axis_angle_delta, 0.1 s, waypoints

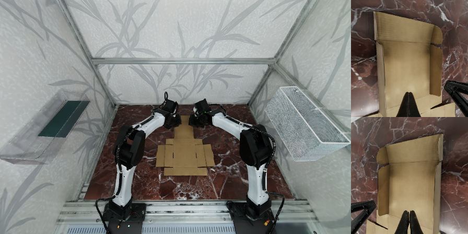R 478 -44 90, 38 42 -82, 1 -89 -45, 0. L 477 39 89, 37 -42 -83, -1 -90 44, 0. Camera -49 60 798, 64 0 -77, -1 -100 0

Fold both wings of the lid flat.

right position: 0.1 -0.1 -0.5; rotation: -0.33 0.28 -0.90 1.0
left position: 0.7 0.5 0.1; rotation: 0.27 -0.67 0.69 1.4
